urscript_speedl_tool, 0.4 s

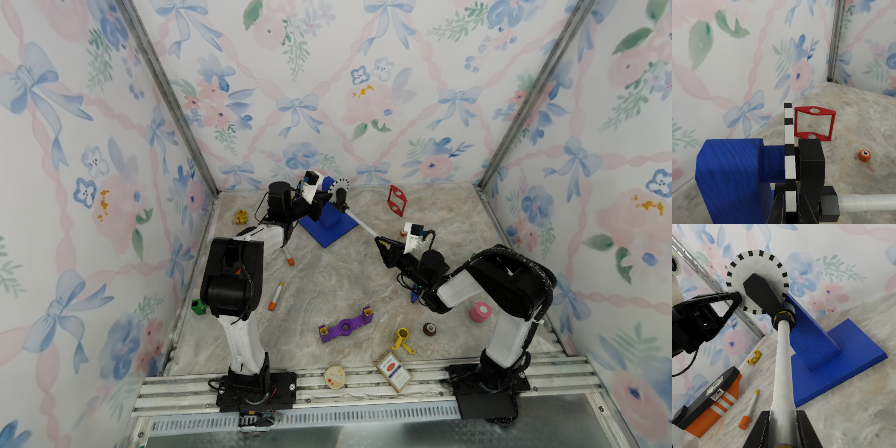R 143 710 499, -65 0 76, 60 62 51, 15. L -22 640 624, 75 16 65, 66 -1 -75, 5. Camera 859, 1 78 62, 100 -1 0

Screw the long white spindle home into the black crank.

speedl(in_tool([0.000, 0.001, 0.004, 0.01, 0.00, 2.04]), a=5) # right
rq_move(229) # right
speedl(in_tool([0.000, 0.000, 0.000, 0.00, 0.00, 0.00]), a=5) # left
rq_move(255) # left
